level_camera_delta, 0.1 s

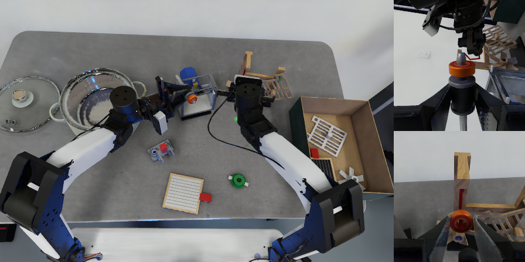R 188 660 482, 12 39 91, 99 0 -13, 27. L 10 615 411, 90 1 45, 6 99 -14, 27. Camera 852, 5 90 43, 100 -6 0

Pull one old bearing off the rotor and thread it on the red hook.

R500503507500499499473 L500500500500500500473
